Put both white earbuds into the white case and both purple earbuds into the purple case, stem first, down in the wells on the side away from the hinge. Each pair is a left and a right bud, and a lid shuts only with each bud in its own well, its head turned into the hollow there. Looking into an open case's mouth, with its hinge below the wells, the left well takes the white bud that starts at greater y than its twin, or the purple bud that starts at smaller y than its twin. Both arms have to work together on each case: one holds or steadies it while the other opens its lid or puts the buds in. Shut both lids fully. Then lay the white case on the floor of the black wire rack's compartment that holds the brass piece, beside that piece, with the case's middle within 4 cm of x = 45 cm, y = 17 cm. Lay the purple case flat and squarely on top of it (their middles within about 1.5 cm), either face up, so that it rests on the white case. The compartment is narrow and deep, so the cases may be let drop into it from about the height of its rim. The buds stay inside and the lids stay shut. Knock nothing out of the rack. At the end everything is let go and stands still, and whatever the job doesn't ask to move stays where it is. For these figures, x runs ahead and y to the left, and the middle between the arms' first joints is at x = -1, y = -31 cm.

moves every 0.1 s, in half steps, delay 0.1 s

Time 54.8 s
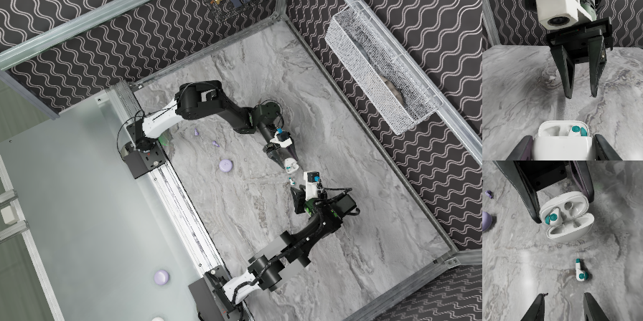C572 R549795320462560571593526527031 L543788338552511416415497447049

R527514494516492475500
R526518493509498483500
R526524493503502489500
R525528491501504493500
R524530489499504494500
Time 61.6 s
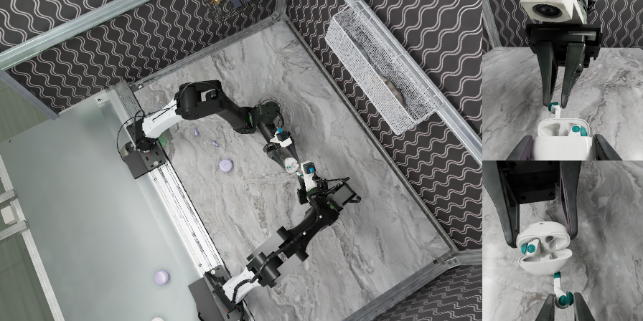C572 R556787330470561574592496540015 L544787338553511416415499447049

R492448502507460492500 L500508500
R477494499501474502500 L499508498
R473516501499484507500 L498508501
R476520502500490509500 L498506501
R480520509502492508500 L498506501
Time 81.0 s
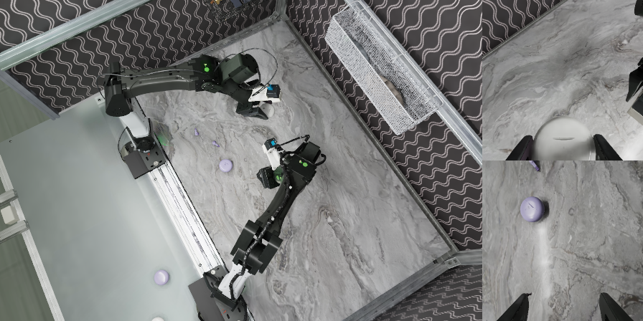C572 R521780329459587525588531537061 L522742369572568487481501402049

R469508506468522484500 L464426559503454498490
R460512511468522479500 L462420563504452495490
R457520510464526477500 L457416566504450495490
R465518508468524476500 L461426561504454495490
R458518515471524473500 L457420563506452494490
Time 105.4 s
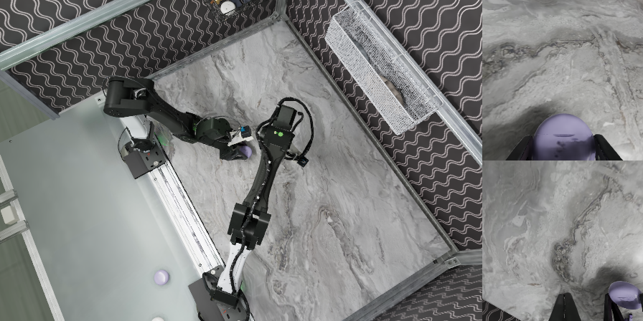C572 R532781355511595530437530428000 L508800353578561484497477403049

R499510498 L556436473501556437490
L553432475507554434490
L553428480510552432490
L555424483514550430490
L558418486516548427490
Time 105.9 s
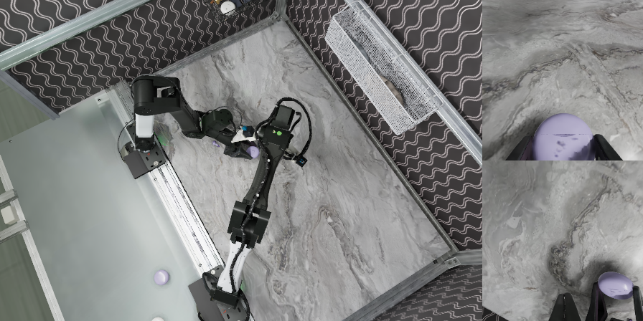C572 R532783355512595529437530428000 L514801353582543463468482407049

L559416487520546425490
L553418489522544426490
L551424489524542429490
L548428491527540430490
L544434493525536438490
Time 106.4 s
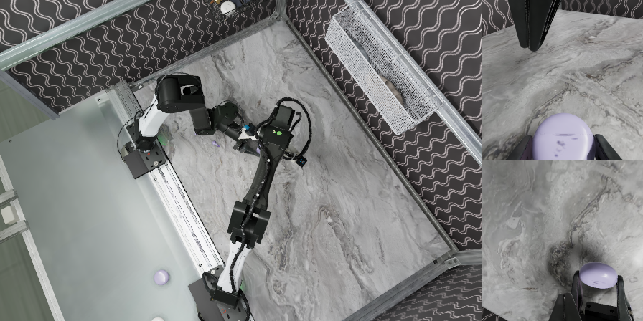C572 R532783355512595529437530428000 L524796354583522449447505415049

L538442495521530447490
L531448494517524456490
L524456493514520464490
L518462495510516474490
L519464496506512478490
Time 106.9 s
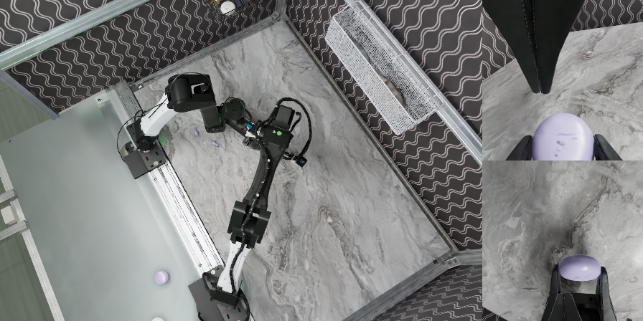C572 R532783355512595529437530428000 L530793355580511442441522423049

L520466498504510482490
L521470500503508485490
L519472501502506487490
L513476499503506489490
L508480498501506490490
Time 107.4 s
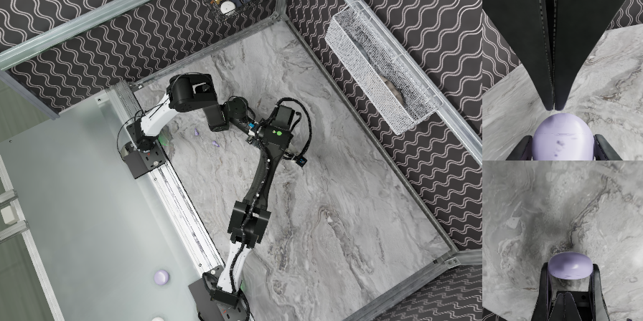C572 R532783355512595529437530428000 L533791355580509441441526424049

L505482497502506492490
L505482497502506492490
L505482497502506492490
L503484498501504493490
L502488499500504496490
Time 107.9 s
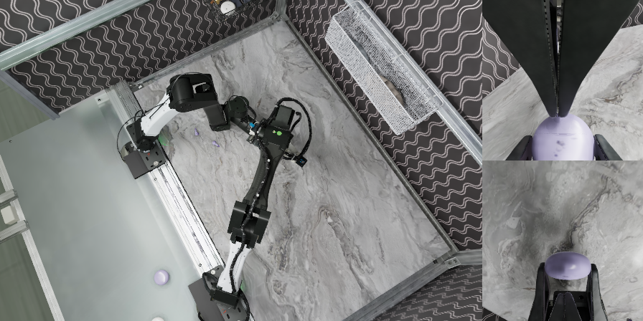C572 R532783355512595529437530428000 L533790355579508439440527425049

L502492499
L502492499
L500494500
hold
hold
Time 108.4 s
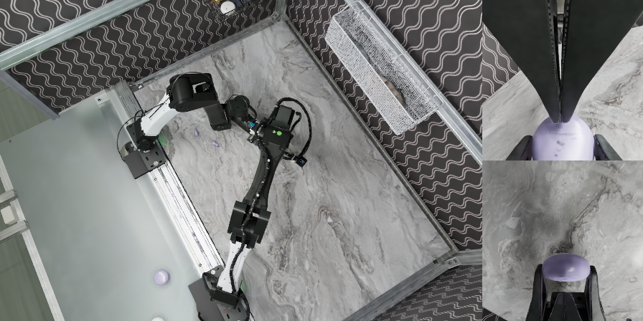C572 R532783354512595529437530428000 L533789355578507438439528426049

hold
hold
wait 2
R502506499499500503500
R505514497500498504500
R510520497500496504500
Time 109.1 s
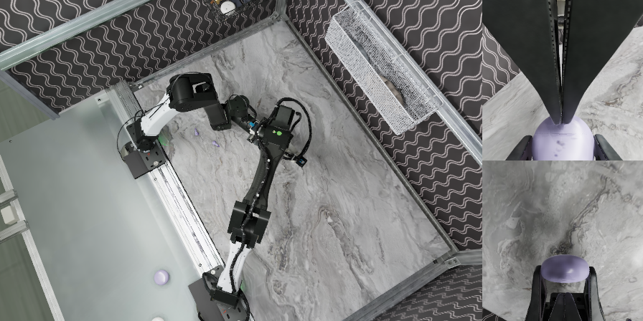C572 R532783354511595529437529428000 L533789355578506438439529426049

R512524498501496506500
R518518504504496503500
R518518508505496502500
R516520507504496500500
R517522506504496500500
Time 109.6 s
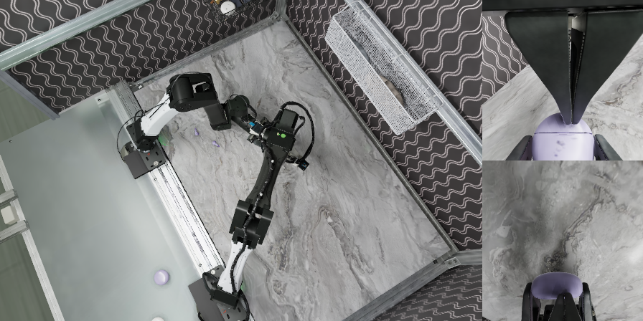C572 R534787353509596527437527427000 L533789356579507439439528425049

R518524504 L500496496
R518524504504496500500 L502494495
R514522508504494500500 L502492495
R510520510505494502500 L502490495502502495490
R508512514507494501500 L502494495
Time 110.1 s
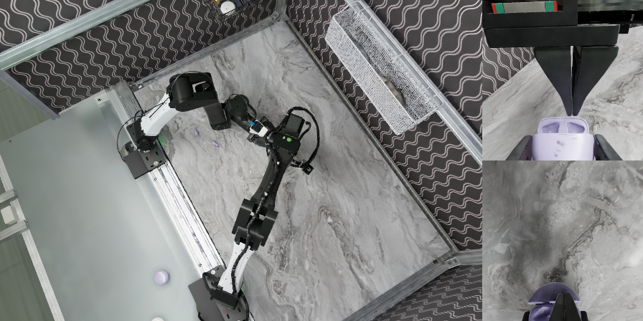C572 R538792350509596526436526428000 L533789356579506439440528425049

R509514511505494502500 L500500496
R505514513504494500500 L500500496
R504512511504496500500 L500498496
R504508511 L500498496
R501504511 L500498496
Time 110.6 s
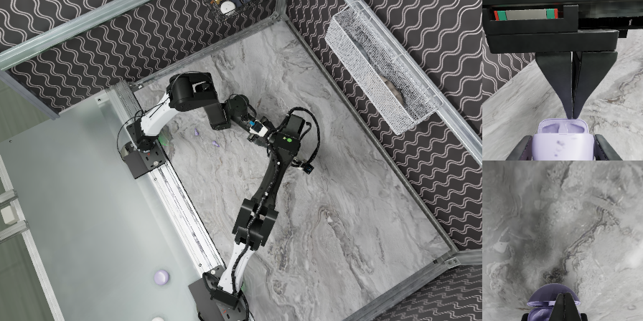C572 R538792350508596527437526427000 L533790356579507440440528425049

R500492509 L500496496
R497484506 L500496496
R500474500 L500496496
R503466496 L501496497
R505458493506496499500
R509450491506496499500 L501498502
R503442480508494498500 L499500519
R496438468508492498500 L500504537
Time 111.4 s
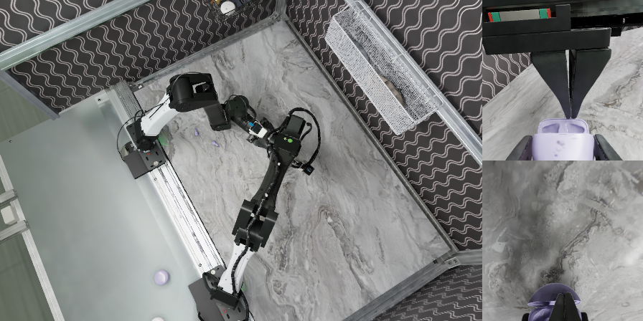C572 R538790348507596526437524426000 L533788354578505437439530427049

R478450473507476496500 L499508563499490503490
R466464485506462494500 L498510586498482505490
R462484498507450492500 L495514601498470505490
R462498505507444492500 L493516602497464506490
R459498514509440491500 L492516601497460506490
